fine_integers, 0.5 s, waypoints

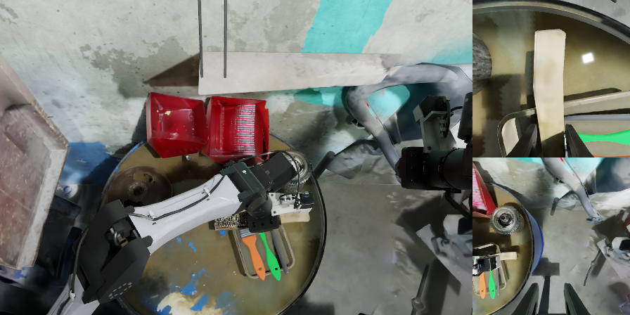R 279 -354 302, 46 0 -89, -1 -100 -1, 27. L 271 -135 51, 2 -36 -93, -100 -8 1, 30. Camera -3 -22 855, 48 -4 -88, -1 -100 3
27881,-35368,30179,-30463,221,-7471,2707,27086,-13469,5088,21041,-19388,3805,3028

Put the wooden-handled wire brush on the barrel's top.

27916,-34908,29924,-30299,-236,-7499,2570,27108,-13414,8376,21147,-19283,3847,0
